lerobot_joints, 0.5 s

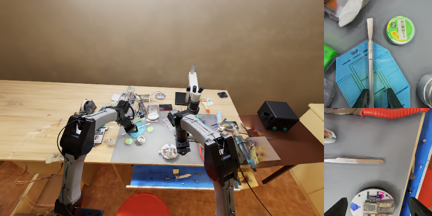R joints 29 123 102 -74 7 109, 356 -140 70, -1 -15 -99, -98 -18 4, 85. L joints -11 129 96 -38 21 41, 481 155 22, 24 -41 -88, -83 -56 4, 29. Camera -73 -43 798, 70 4 -71, 9 -100 3
{"right_j1.pos": 28.5, "right_j2.pos": 122.9, "right_j3.pos": 102.1, "right_j4.pos": -74.0, "right_j5.pos": 7.1, "right_j6.pos": 108.6, "right_grip.pos": 92, "left_j1.pos": -11.4, "left_j2.pos": 129.2, "left_j3.pos": 96.5, "left_j4.pos": -37.8, "left_j5.pos": 20.6, "left_j6.pos": 40.6, "left_grip.pos": 31}

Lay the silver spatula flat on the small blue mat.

{"right_j1.pos": 28.5, "right_j2.pos": 122.9, "right_j3.pos": 102.1, "right_j4.pos": -74.0, "right_j5.pos": 7.1, "right_j6.pos": 108.6, "right_grip.pos": 93, "left_j1.pos": -8.7, "left_j2.pos": 122.1, "left_j3.pos": 96.0, "left_j4.pos": -43.8, "left_j5.pos": 21.2, "left_j6.pos": 43.0, "left_grip.pos": 32}
